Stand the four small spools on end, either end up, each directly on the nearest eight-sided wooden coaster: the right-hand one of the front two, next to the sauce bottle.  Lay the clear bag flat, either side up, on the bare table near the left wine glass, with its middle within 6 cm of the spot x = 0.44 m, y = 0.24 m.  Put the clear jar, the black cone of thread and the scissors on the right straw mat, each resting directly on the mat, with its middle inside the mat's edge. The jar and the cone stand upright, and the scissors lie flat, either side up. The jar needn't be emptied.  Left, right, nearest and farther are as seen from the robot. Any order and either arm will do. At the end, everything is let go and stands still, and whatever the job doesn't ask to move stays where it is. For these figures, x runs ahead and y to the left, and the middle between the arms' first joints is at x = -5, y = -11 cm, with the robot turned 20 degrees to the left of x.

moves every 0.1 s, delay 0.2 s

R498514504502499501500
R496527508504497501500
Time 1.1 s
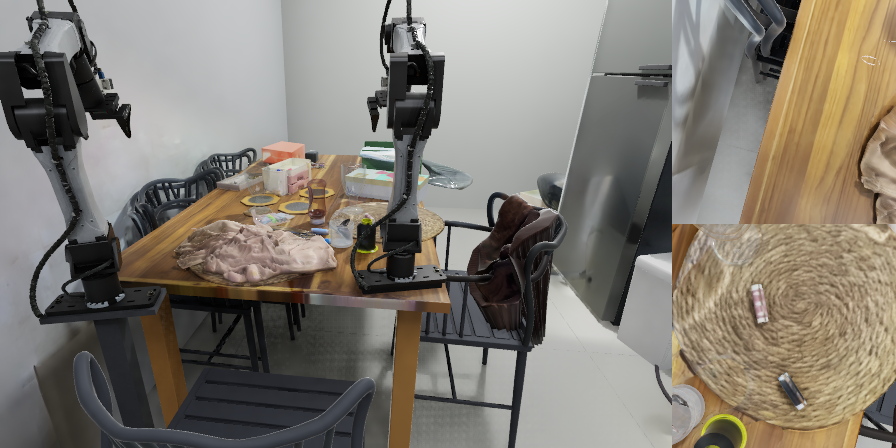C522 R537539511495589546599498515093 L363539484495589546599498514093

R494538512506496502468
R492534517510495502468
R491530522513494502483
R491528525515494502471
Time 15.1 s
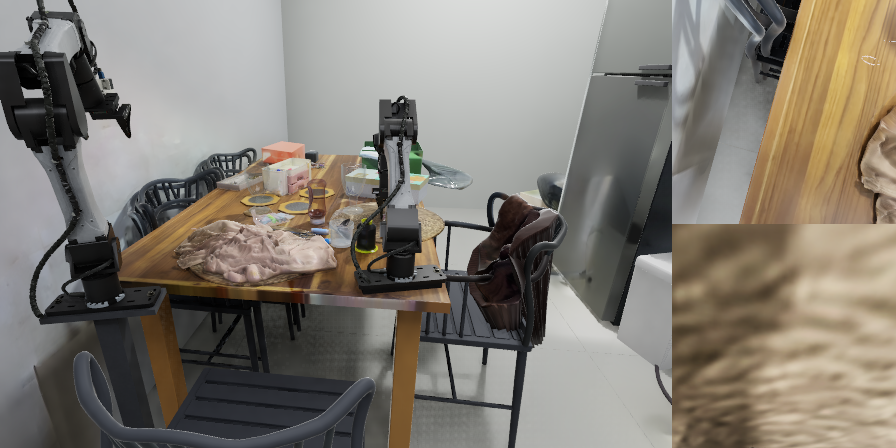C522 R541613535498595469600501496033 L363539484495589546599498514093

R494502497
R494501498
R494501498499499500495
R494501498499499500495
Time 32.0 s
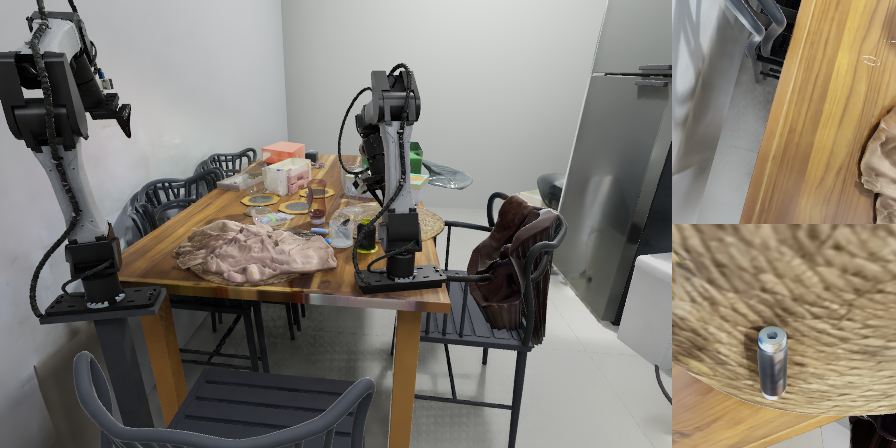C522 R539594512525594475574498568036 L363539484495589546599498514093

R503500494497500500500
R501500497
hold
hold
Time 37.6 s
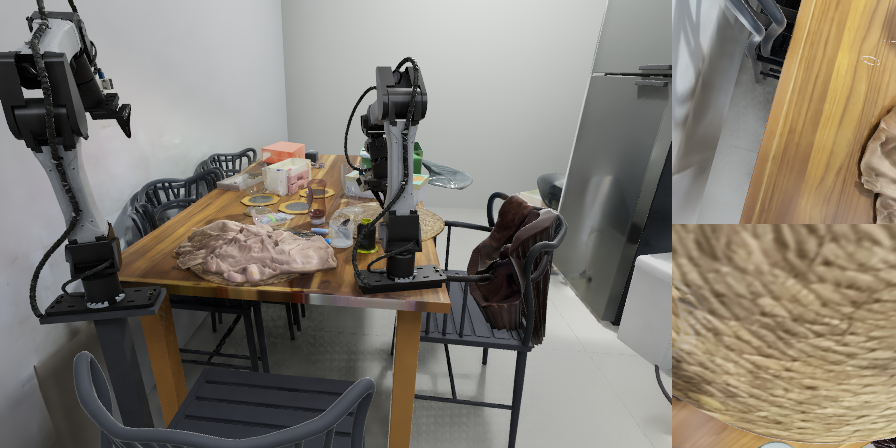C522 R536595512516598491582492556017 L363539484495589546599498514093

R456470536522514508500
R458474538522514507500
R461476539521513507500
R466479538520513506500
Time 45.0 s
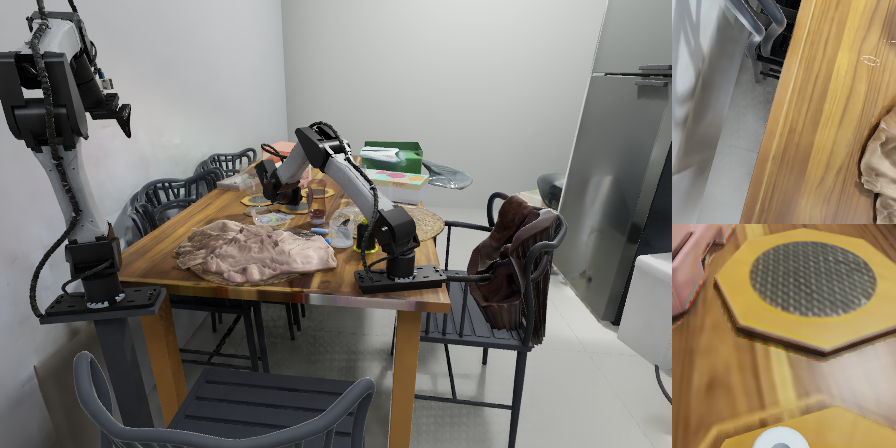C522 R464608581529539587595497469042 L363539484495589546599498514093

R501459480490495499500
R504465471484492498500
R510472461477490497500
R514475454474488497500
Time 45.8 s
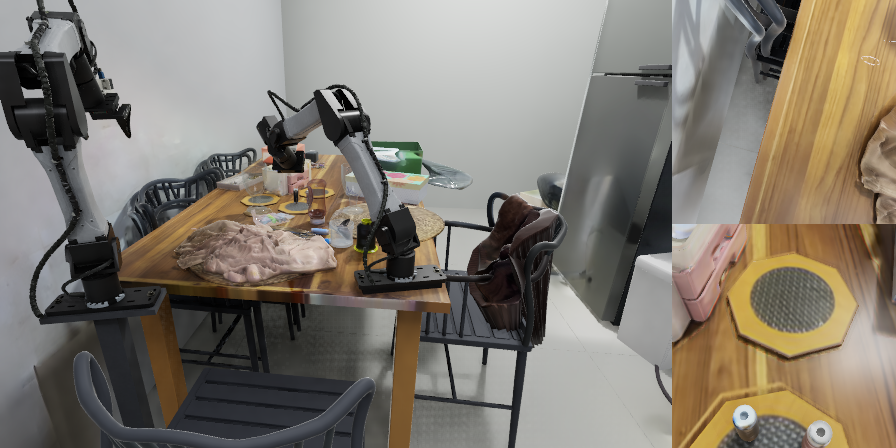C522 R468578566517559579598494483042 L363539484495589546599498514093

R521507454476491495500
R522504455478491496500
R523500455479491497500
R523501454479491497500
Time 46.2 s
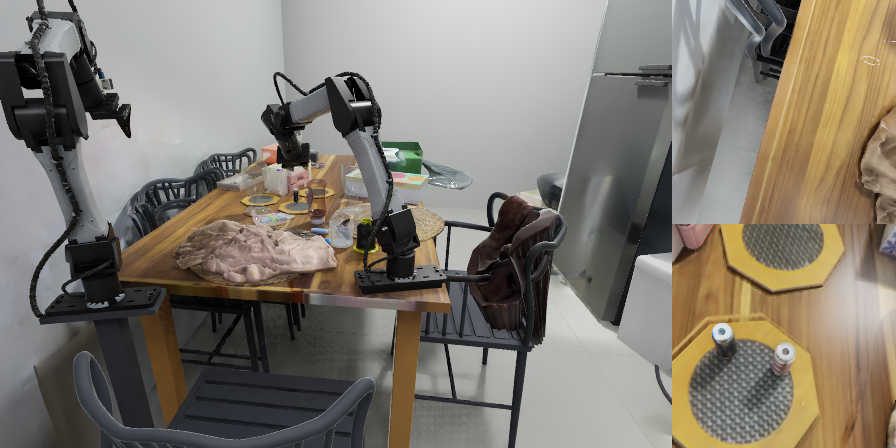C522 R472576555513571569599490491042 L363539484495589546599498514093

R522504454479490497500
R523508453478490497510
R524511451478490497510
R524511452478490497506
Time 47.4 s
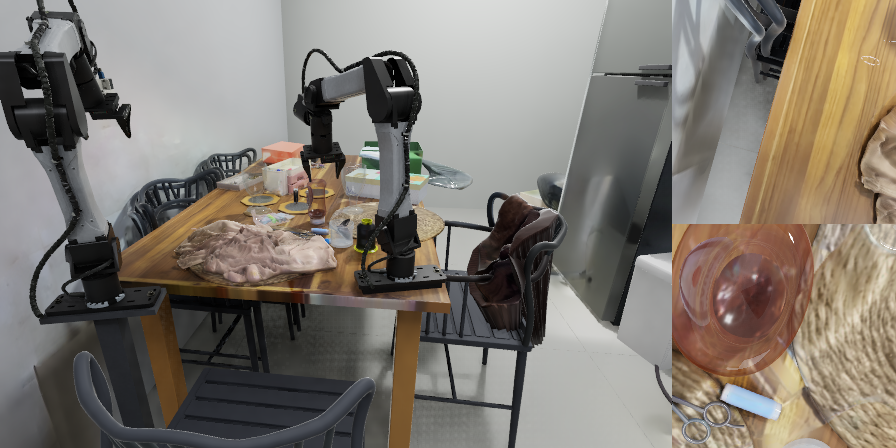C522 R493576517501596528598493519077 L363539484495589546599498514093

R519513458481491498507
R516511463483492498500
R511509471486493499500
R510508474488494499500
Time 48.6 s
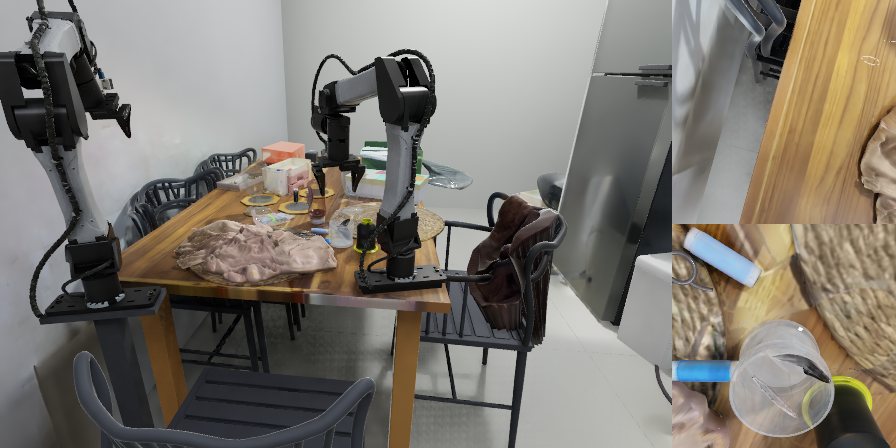C522 R502580500500600506595498532088 L363539484495589546599498514093

R504503486493498499500
R503503488493498499500
R503503489493498499500
R503503489493498499500
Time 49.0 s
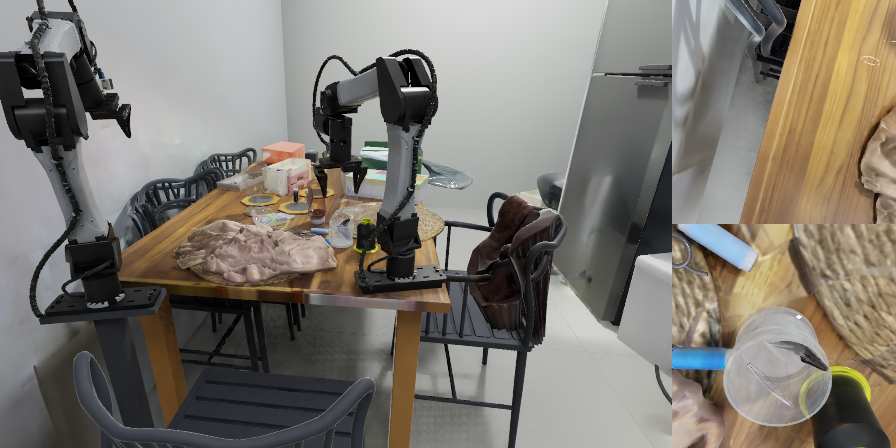C522 R503581498500600504594498533088 L363539484495589546599498514093

R503503489494498499500
R503503491495499499500
R502503494496499499500
R502503496497500499500
R501503498
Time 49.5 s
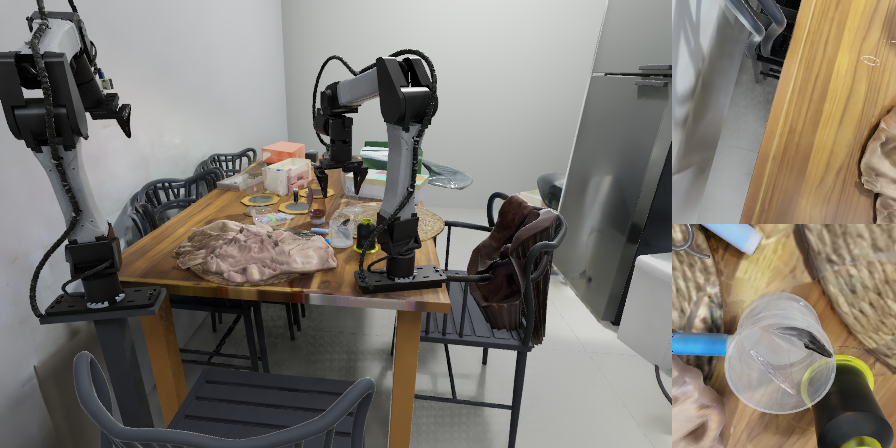C522 R504581496500600501594499534088 L363539484495589546599498514093

R500503499
R500502500
R500502501
hold
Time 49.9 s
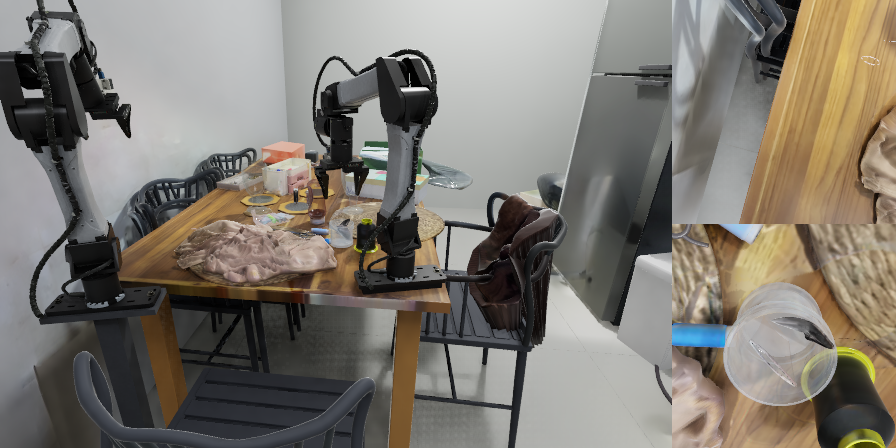C522 R504581495501600499594500535088 L363539484495589546599498514093

hold
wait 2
R500513501
R500525501
R499537502
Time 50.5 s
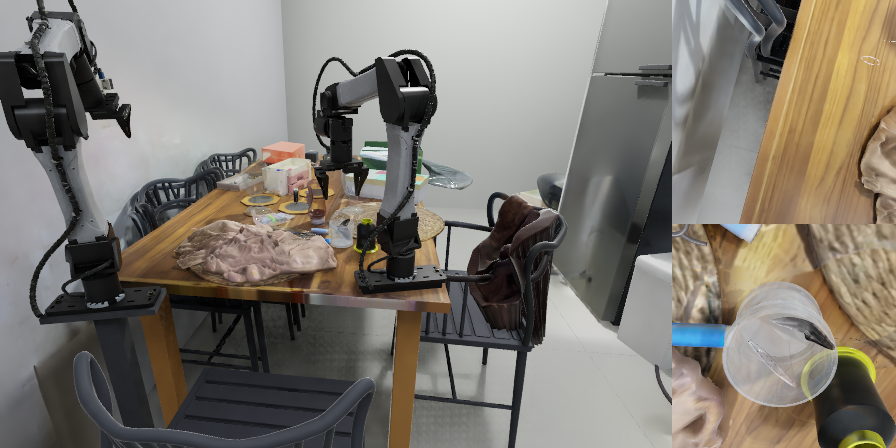C522 R504582495501600498594499535088 L363539484495589546599498514093

R497541506
R494531510504500502500
R493525512505500503500
R492521514506500503500
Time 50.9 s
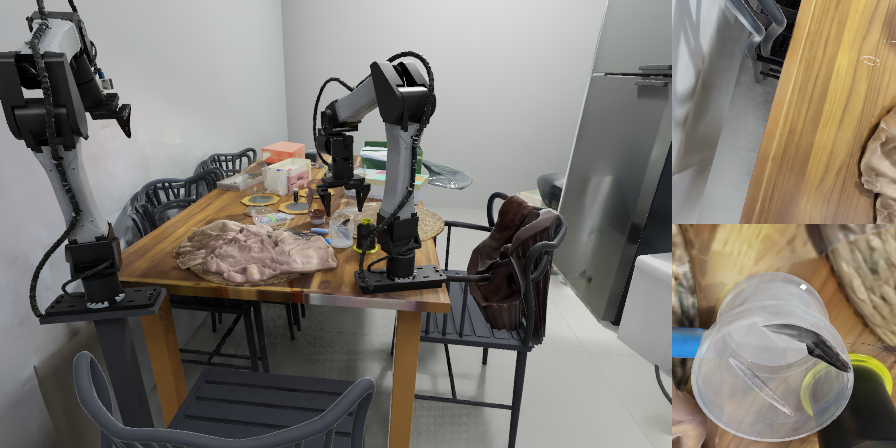C522 R506594492504600494594498535088 L363539484495589546599498514093

R494519511505500503500
R495517509504500502500
R495511509504500502500
R495508508504500502500
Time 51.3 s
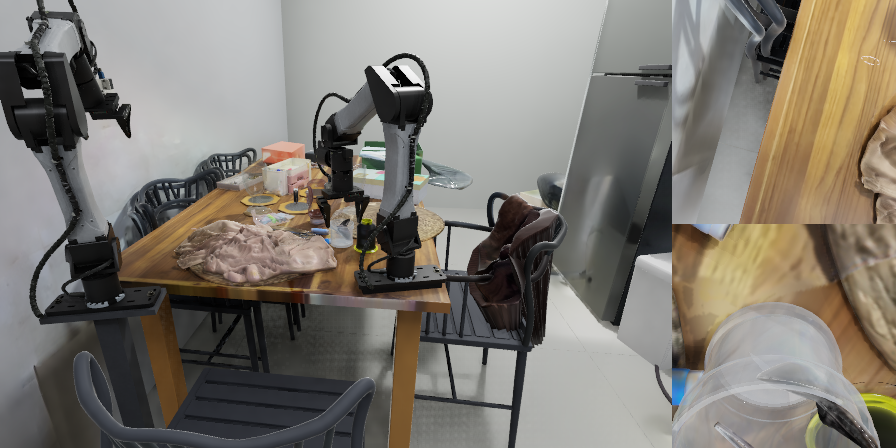C522 R505601493503600495594499535088 L363539484495589546599498514093

R496505507503500502500
R497502506503500502500
R497501505502500501495
R498500504502500501495
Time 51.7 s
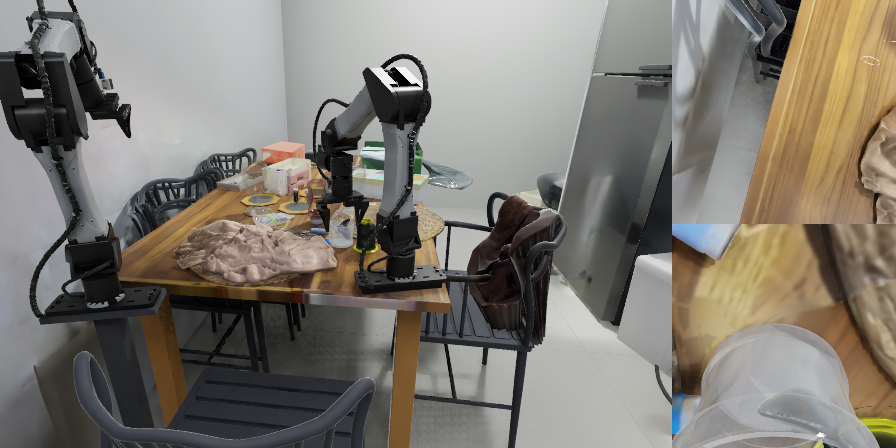C522 R505604494502600497594499535088 L363539484495589546599498514093

R498500503502500501495
R498500503502500501495
R498499503501500501495
R498499502501500500495
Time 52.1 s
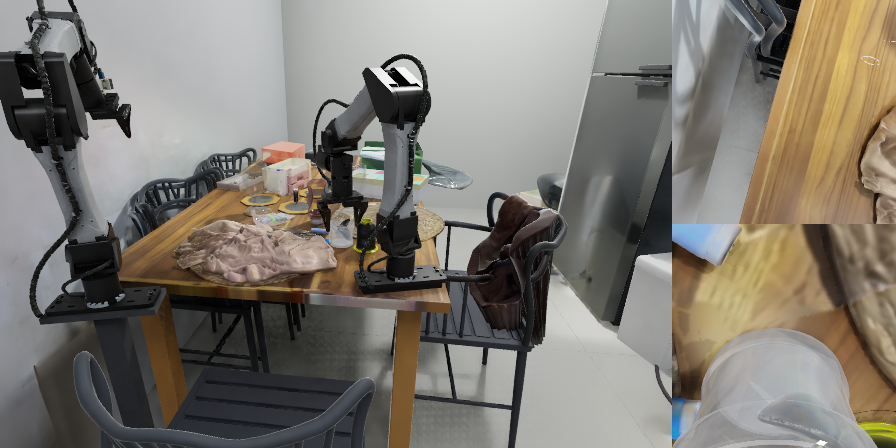C522 R505604494502600497594499534081 L363539484495589546599498514093

R499499502501500500495
R499499502501500500495
R499499501500500500495
R499499501500500500495
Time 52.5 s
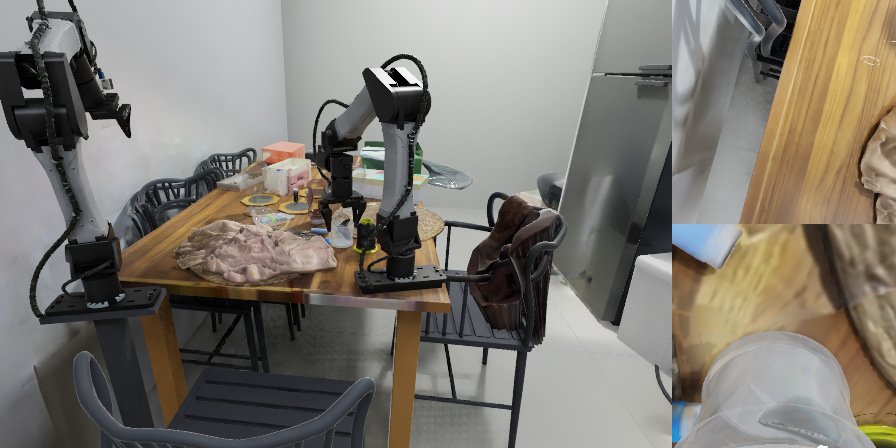C522 R504604495502600498594499534076 L363539484495589546599498514093

R499499501500500500495
R499499501500500500495
R499499501501500500495
R499499502501500500495
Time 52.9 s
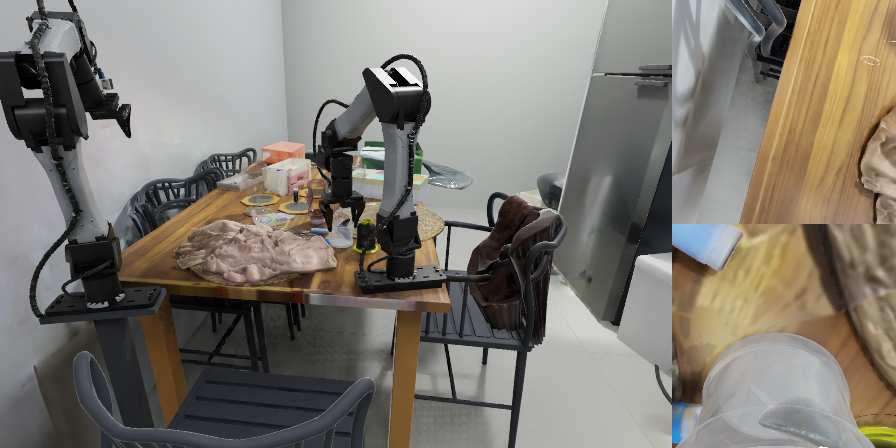C522 R504604495502600498594499534068 L363539484495589546599498514093

R500499502501500500495
R500499501500500500495
R501492506500500500508
R501485510
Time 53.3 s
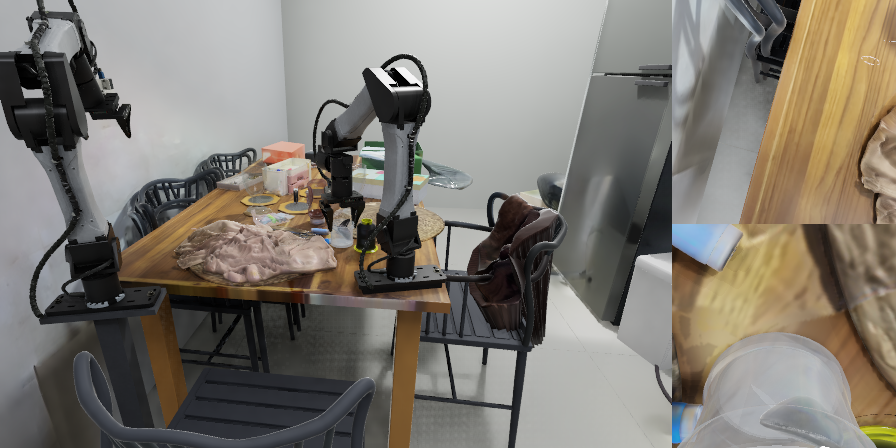C522 R504604495502600498594499534068 L363539484495589546599498514093

R505482514501500501500
R511483514501500501500
R512491505
R508495499
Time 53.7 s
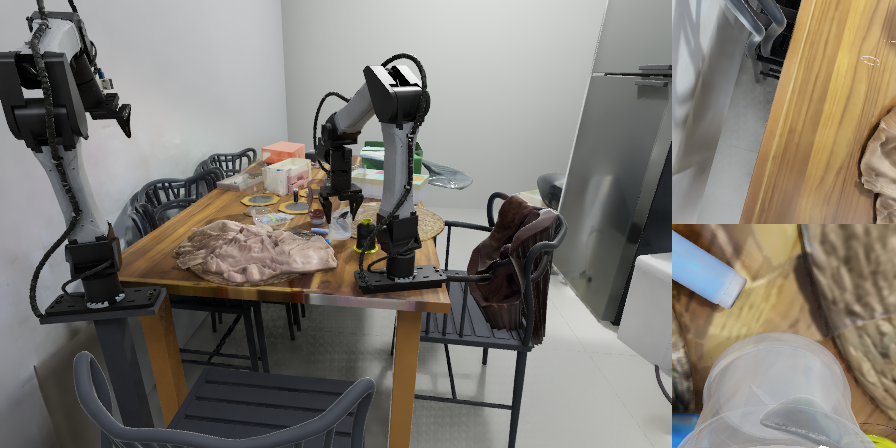C522 R504600500500600501594500533068 L363539484495589546599498514093

R504498495498497499500
R502498495
R501498496
R501498497
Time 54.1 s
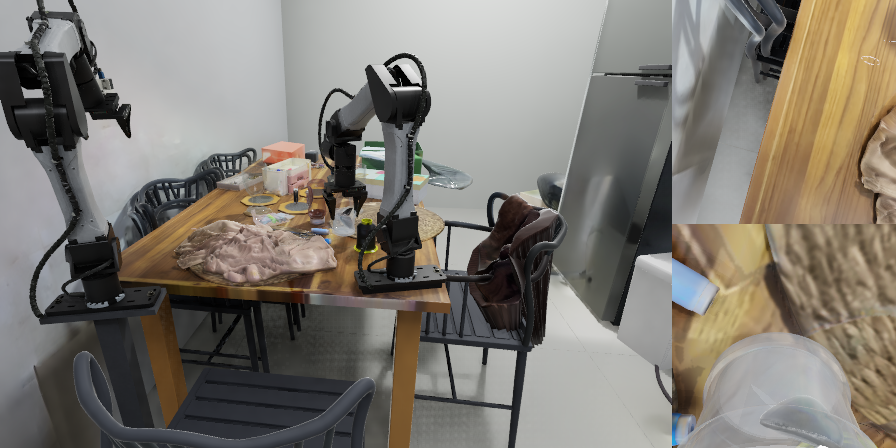C522 R506598501500600501595500533068 L363539484495589546599498514093

R501498498
R501499499
R500499499
hold
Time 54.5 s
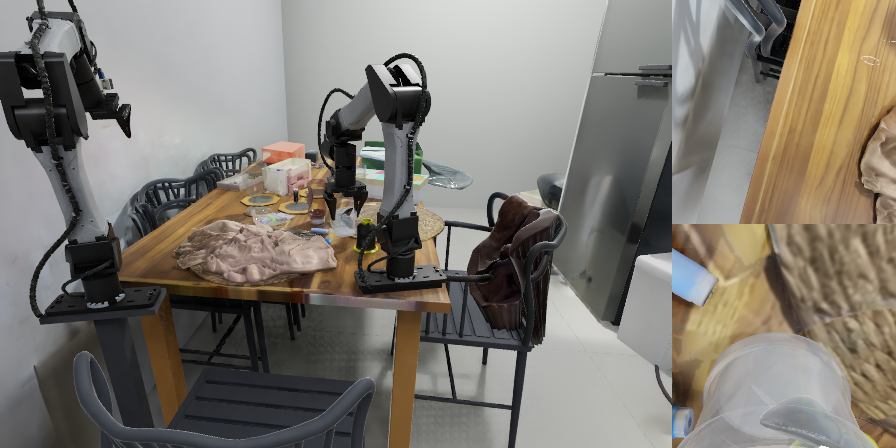C522 R506598501500600500594500534068 L363539484495589546599498514093

hold
R511496510502500501500
R521493521503501502500
R519493519503501502500
R523495519
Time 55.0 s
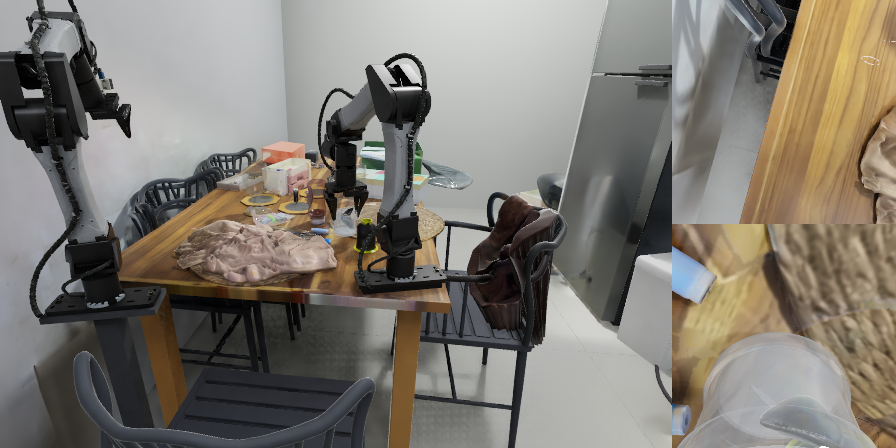C522 R508598502500600500594500534068 L363539484495589546599498514093

R527500517500497500500
R535501520
R527502516
R527504512498496499500
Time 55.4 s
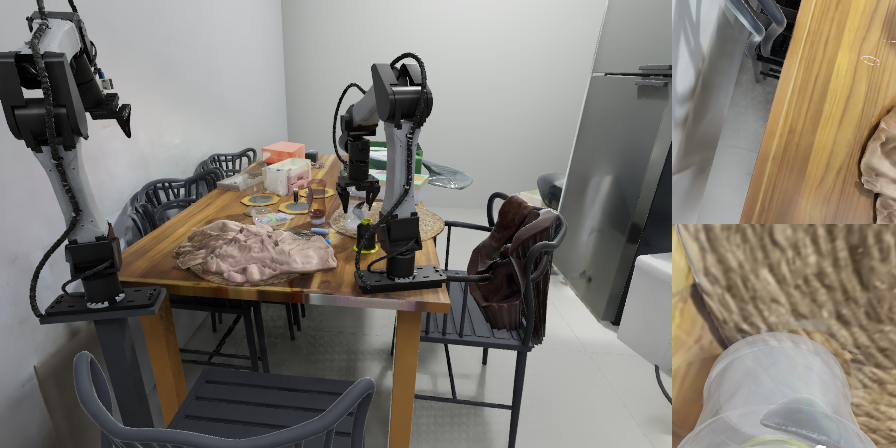C522 R517595508499600503595500532068 L363539484495589546599498514093

R530505510497496499500
R539505512496497499500
R530506509496497499500
R529506507496496499500
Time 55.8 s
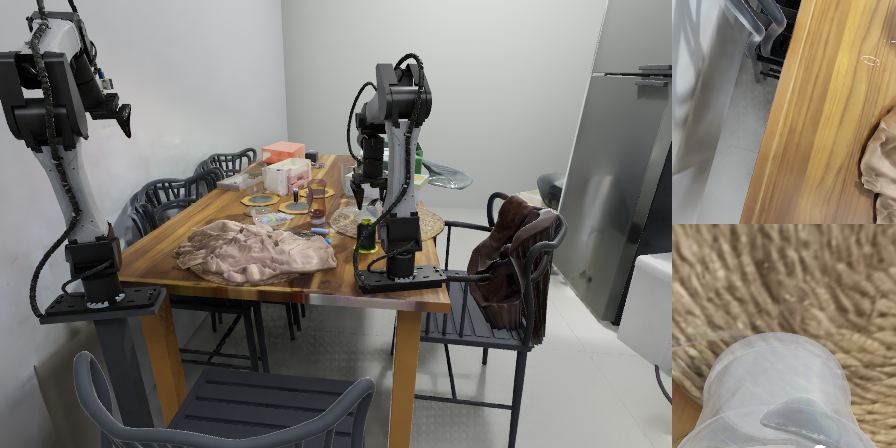C522 R527595513499600503595500532068 L363539484495589546599498514093

R530506505496496499500
R535506506496497499500
R530506505497498499500
R522509503497497499500
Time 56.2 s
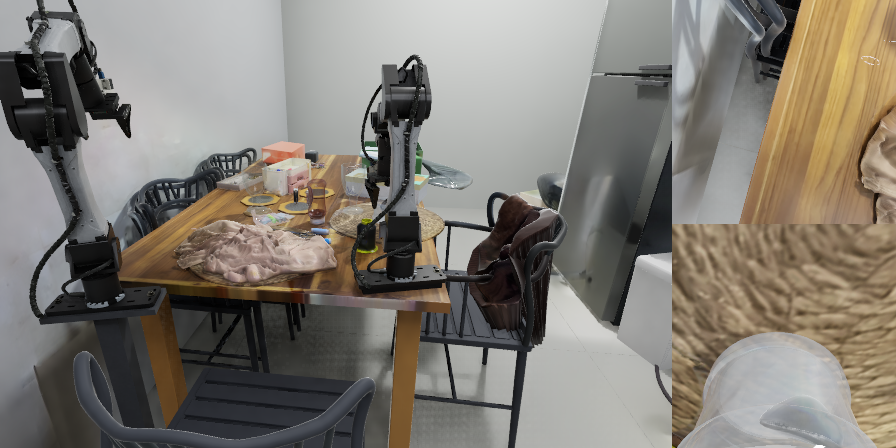C522 R538596516500600501595500532068 L363539484495589546599498514093

R518511501497497500500
R516512502497497500500
R515511503
R509512504
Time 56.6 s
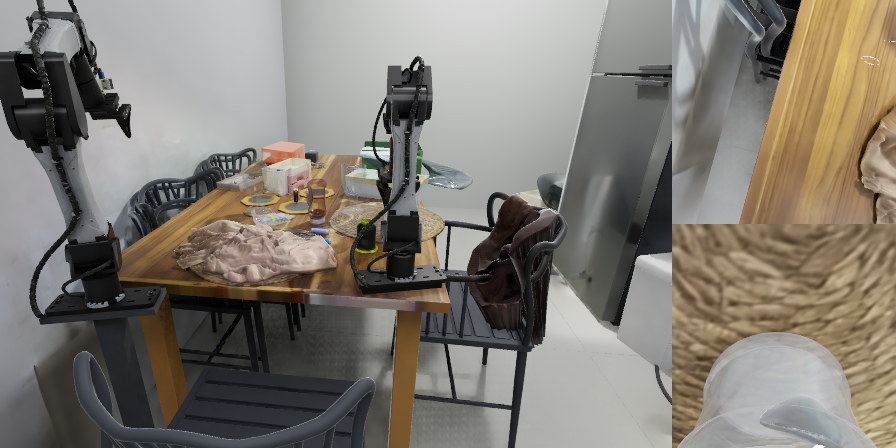C522 R547597517500600499594500533068 L363539484495589546599498514093

R504513504
R502514503
R502515501
R502517499
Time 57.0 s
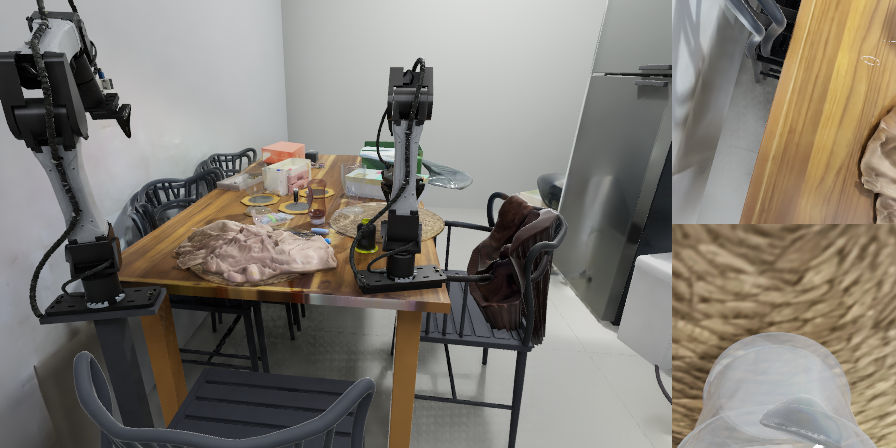C522 R548598518500600499594500535068 L363539484495589546599498514093

R501519497
R501518497
R501515497
R501512498
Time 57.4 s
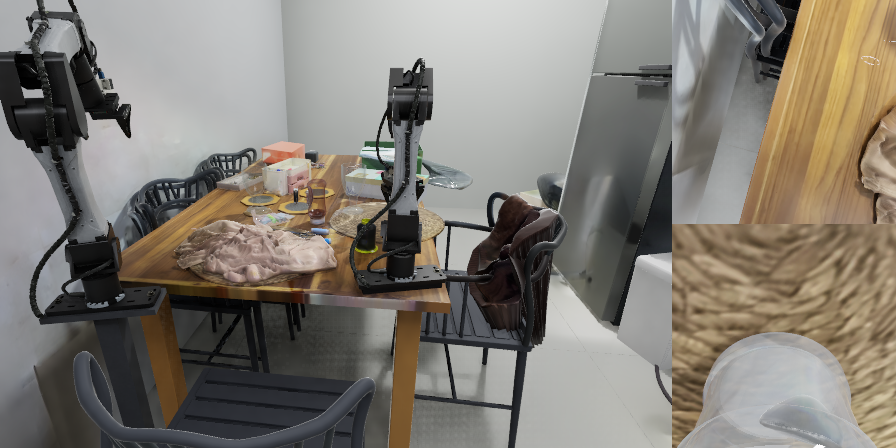C522 R548600518500600499594500535068 L363539484495589546599498514093

R501511497
R501511496498501500524
R501510496498501500524
R501506498499501500514
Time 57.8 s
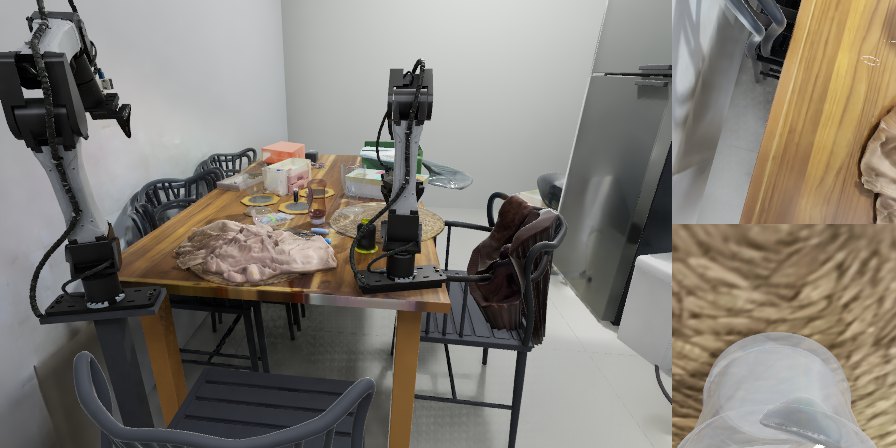C522 R549601519500600499594500535073 L363539484495589546599498514093

R501503499
hold
hold
hold
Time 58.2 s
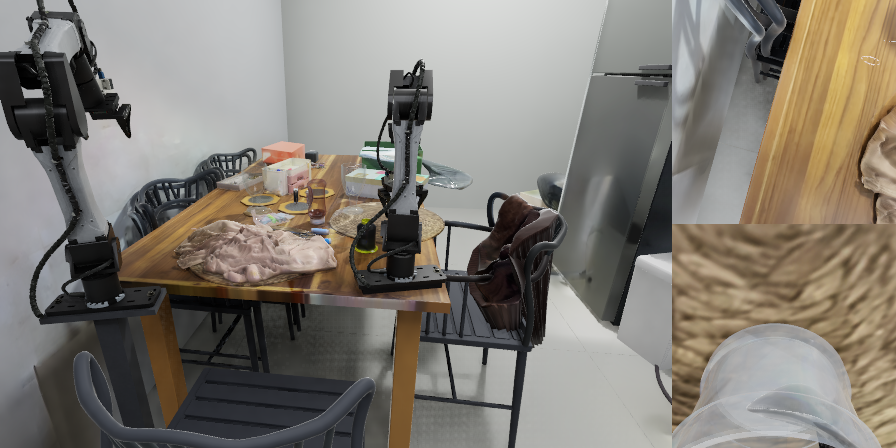C522 R549603518500600499594500535091 L363539484495589546599498514093

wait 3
R500486500
R500472500
R496464496
R493459493
R483465480
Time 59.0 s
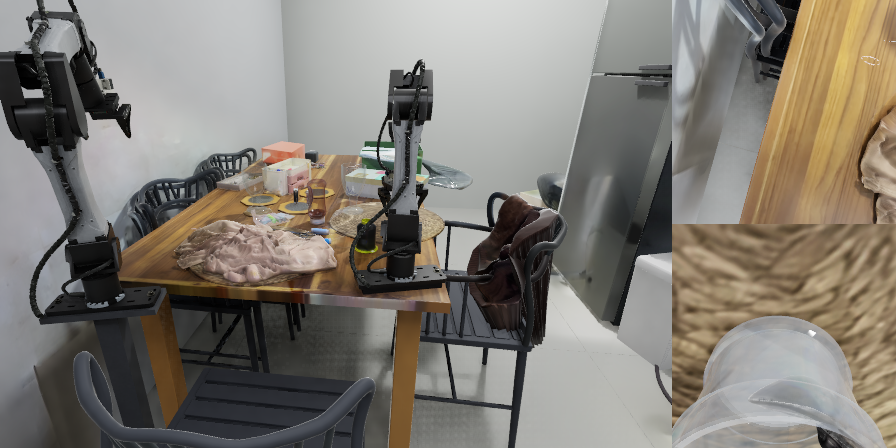C522 R549600518500600498594501535091 L363539484495589546599498514093

R475471471
R471478468500501500500
R470482464
R471483465
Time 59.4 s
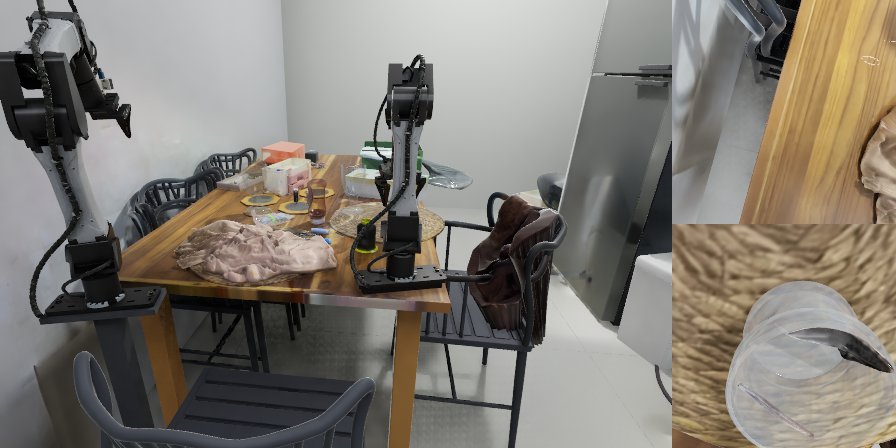C522 R545592514501600500594500535091 L363539484495589546599498514093

R470482464
R478485472
R478485472499503500500
R478486472499504500500
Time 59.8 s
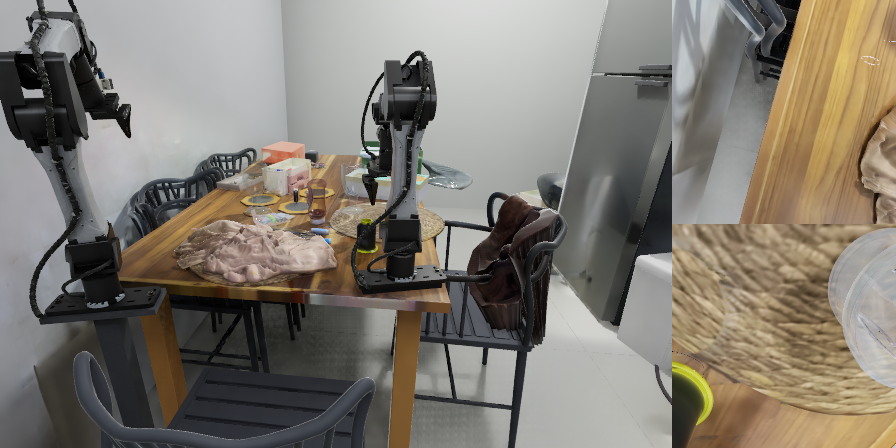C522 R534587503501600499594500535091 L363539484495589546599498514093

R476486470
R480486471
R487489479499503500500
R490492482499503500487
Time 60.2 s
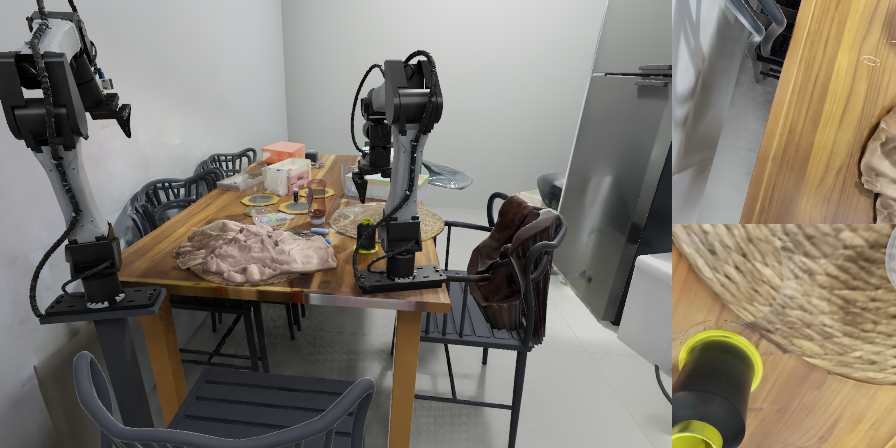C522 R527584496501600500594499534091 L363539484495589546599498514093

R490494484499502500487
R490493484500501500492
R491493485
R493493487
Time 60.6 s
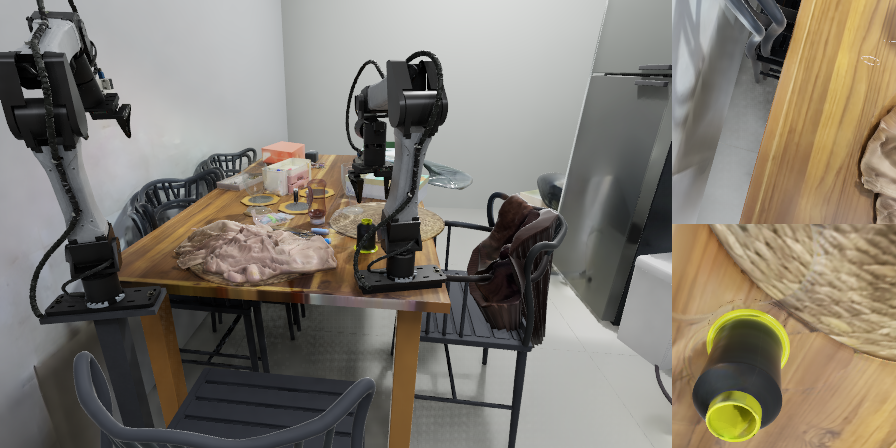C522 R524583492501600499595500533079 L363539484495589546599498514093

R493494488
R493494489
R493494489
R496495490
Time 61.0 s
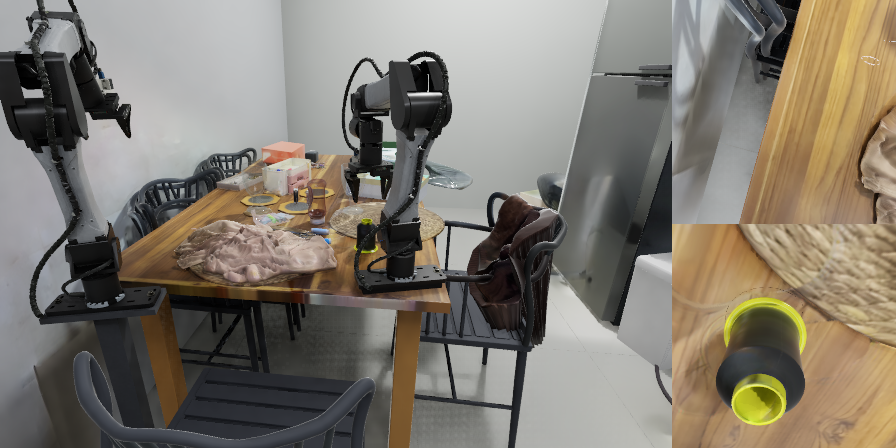C522 R522582490501600499595499532078 L363539484495589546599498514093

R498496492
R499496494
R499496495
R499496495
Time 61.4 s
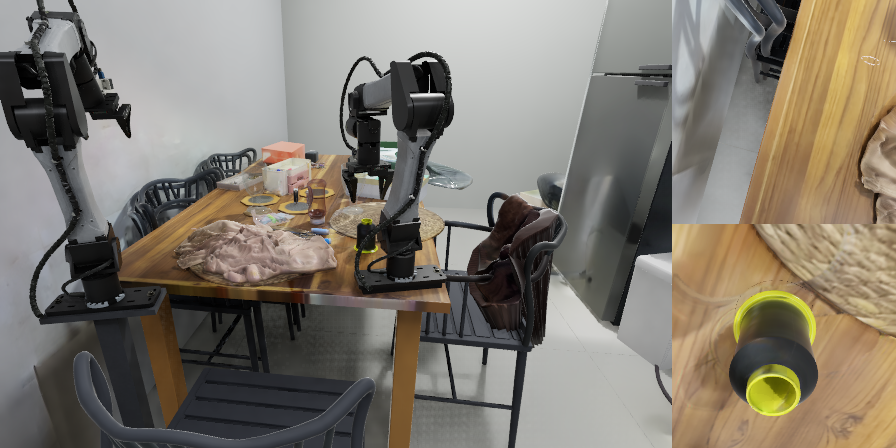C522 R521581488501600499595499532078 L363539484495589546599498514093

R499496495
R499497496
R499498498
hold
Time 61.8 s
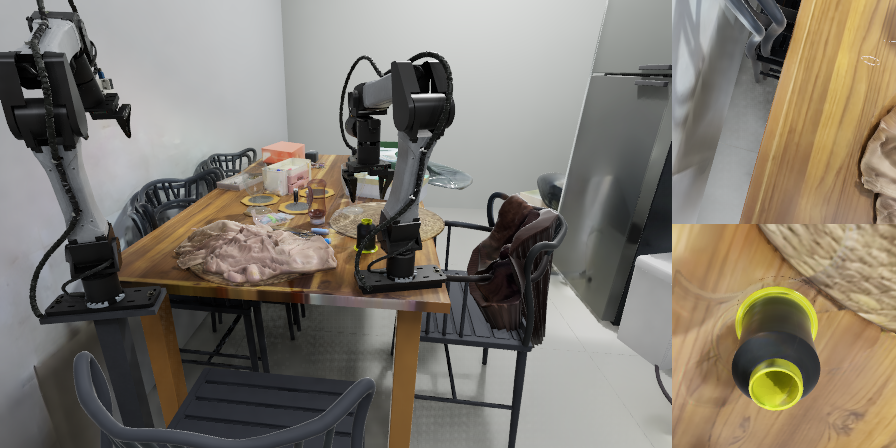C522 R521581487501600499595499532078 L363539484495589546599498514093

hold
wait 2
R500513501
R500527501
R499540501
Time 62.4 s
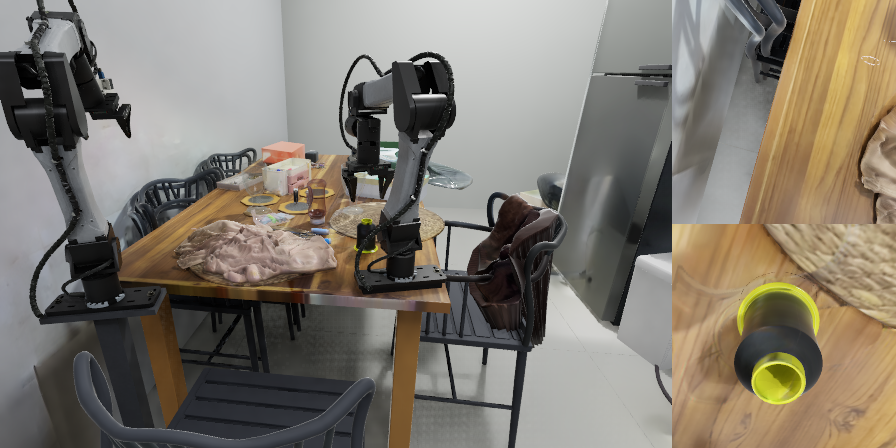C522 R521581487501600499595499532078 L363539484495589546599498514093

R498543506
R496537511504501502500
R495533514505501502500
R495531514505501502500
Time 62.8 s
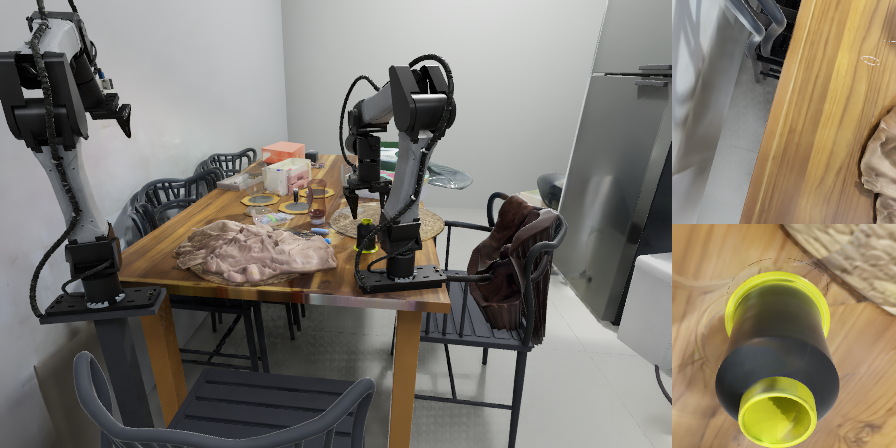C522 R522593483503600494595499532078 L363539484495589546599498514093

R496526512504500502500
R496521511504500502500
R496515511504500502500
R497512509503500501500
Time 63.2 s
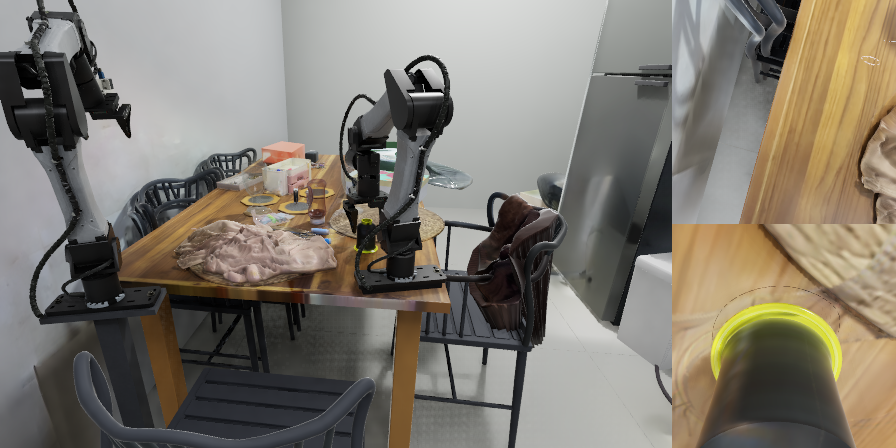C522 R521602484502600495595499531078 L363539484495589546599498514093

R498509507
R498506505
R499504504501500501495
R499504503501500501495
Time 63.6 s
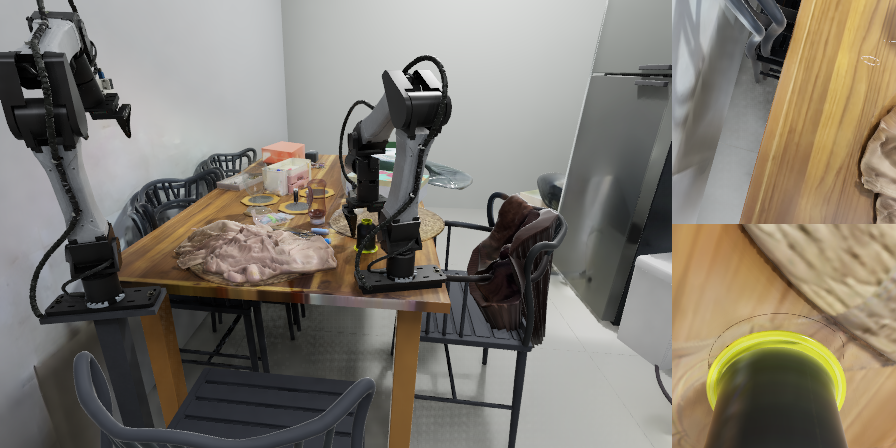C522 R521604486502600497595499531078 L363539484495589546599498514093

R499504502501500501494
R499503502500500500494
R499502502500500500494
R500501502500500500494
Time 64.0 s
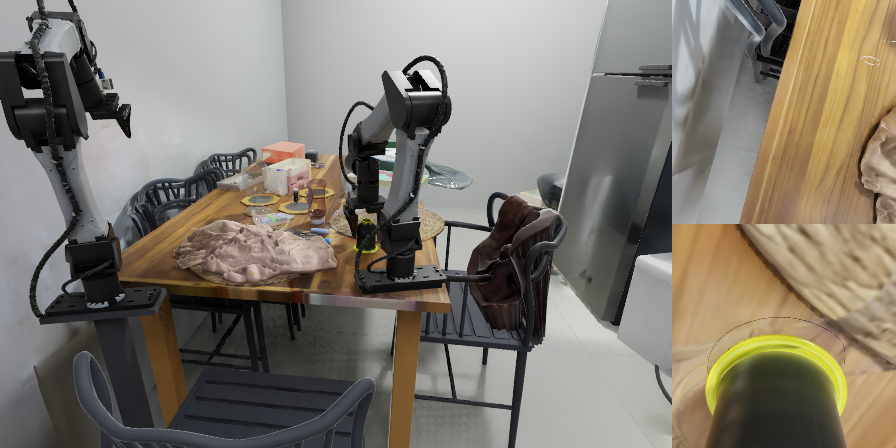C522 R521605486501600498595499531071 L363539484495589546599498514093

R499500502501500501494
R500500502501500500494
R500500501500500500494
R500500500500500500494
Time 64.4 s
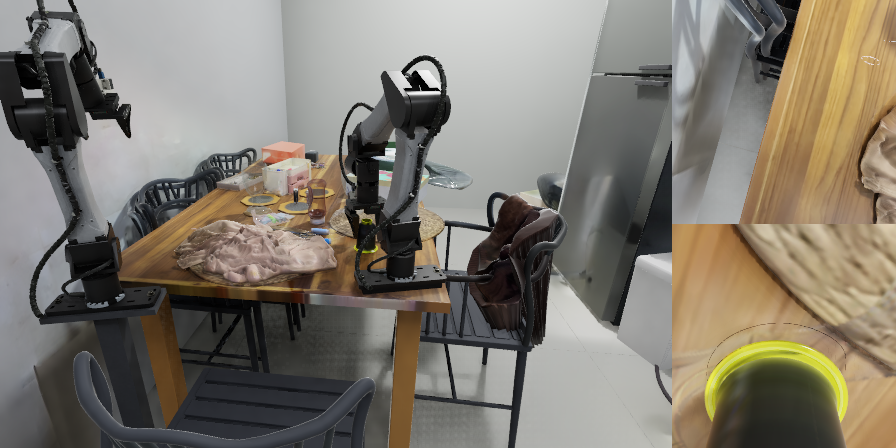C522 R521606486501600498595499531063 L363539484495589546599498514093

R500499500500500500494
R500500500500500500494
R501500500500500500494
R500500500500500500494
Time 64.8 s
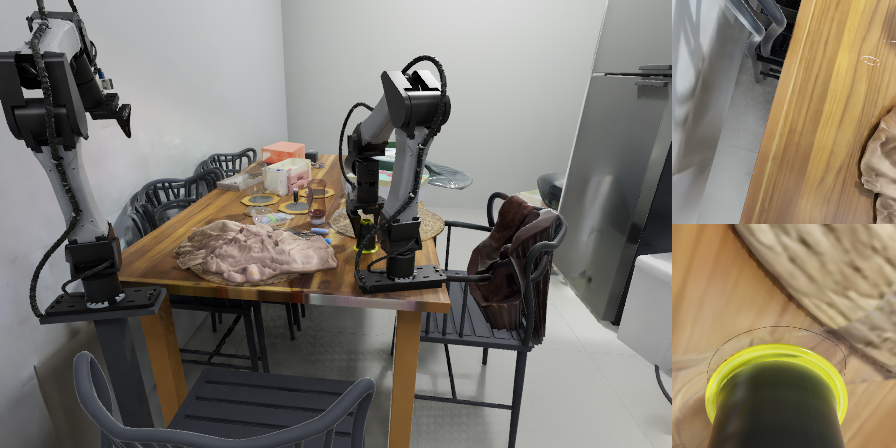C522 R521606487501600498595499531054 L363539484495589546599498514093

R500500500500500500494
R500500500500500500495
R500500500500500500495
R500491500500500500507
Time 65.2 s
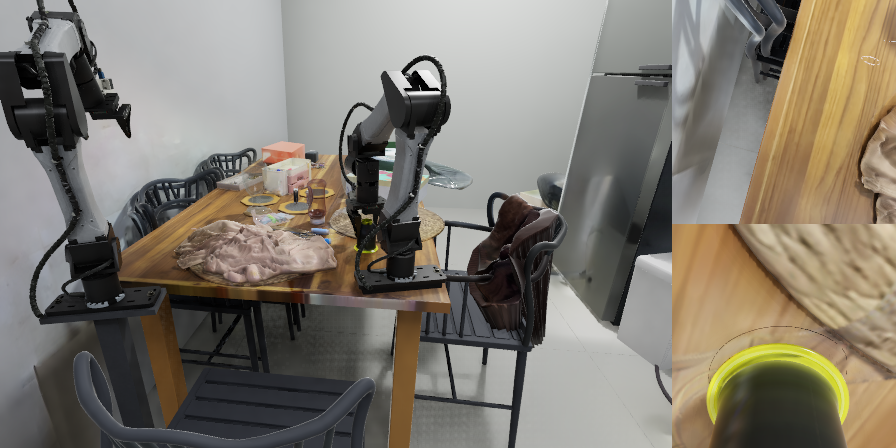C522 R521606487501600498595499531052 L363539484495589546599498514093

R500483500
R500477507
R499472513
R499478511
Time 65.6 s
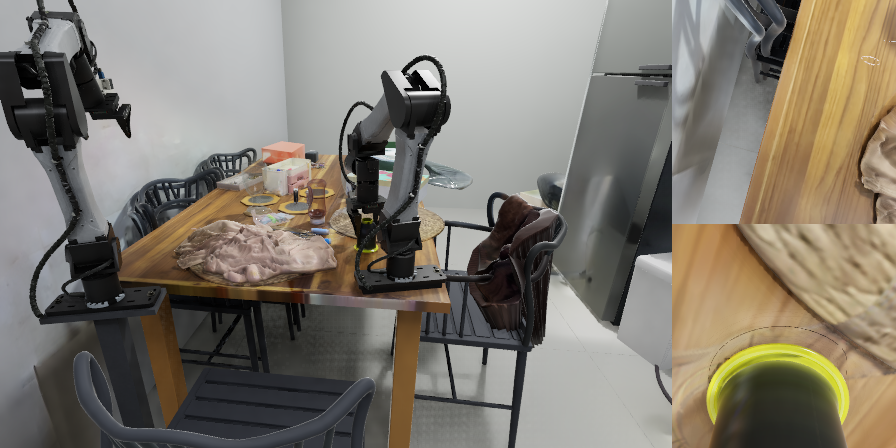C522 R521604487501600498595499531052 L363539484495589546599498514093

R501488504
R503496497
R503498496
R502497498
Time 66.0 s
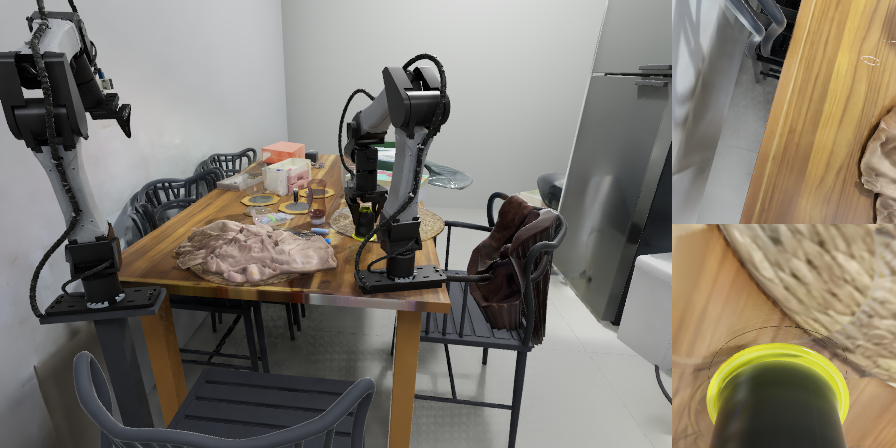C522 R520599490501600500595499531052 L363539484495589546599498514093

R501497499
R501497500
R500497501
R500498502
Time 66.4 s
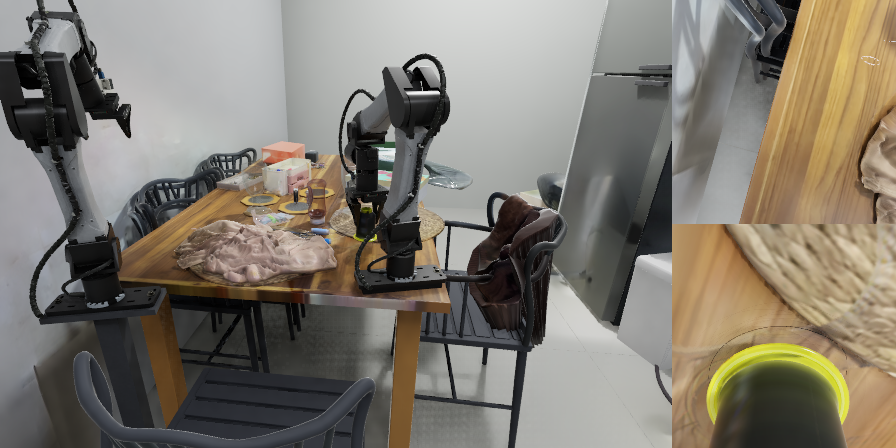C522 R520598489501600498595499531052 L363539484495589546599498514093

hold
hold
hold
R500492514501500501500
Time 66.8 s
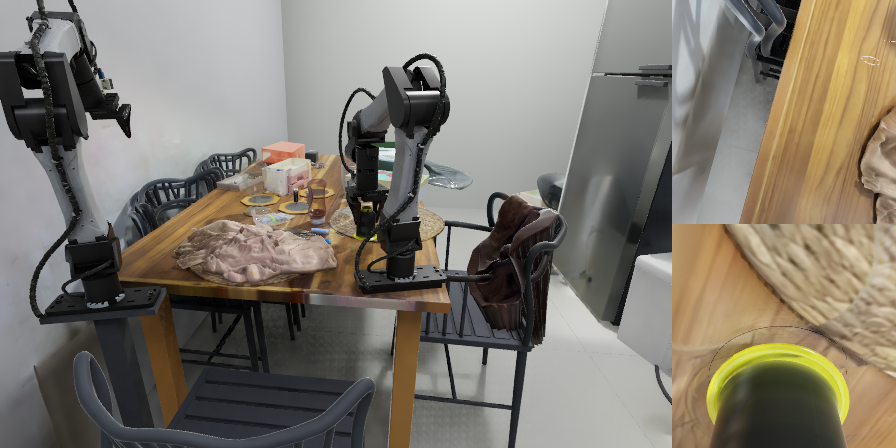C522 R520598490501600499595499532052 L363539484495589546599498514093

R501483527
R504478538502501502500
R505479539501501502500
R507482534500501502500
R505488521
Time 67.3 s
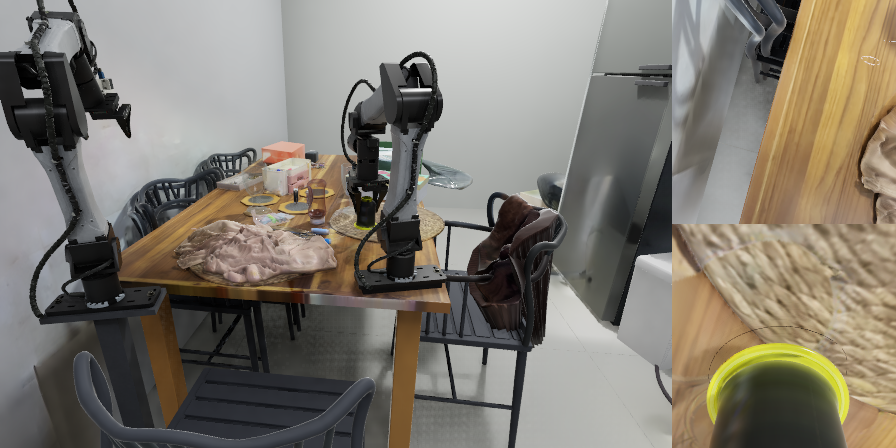C522 R522592502500600502596500529052 L363539484495589546599498514093

R506489521499500502500
R508489524498500503500
R511487533499501503500
R508491526
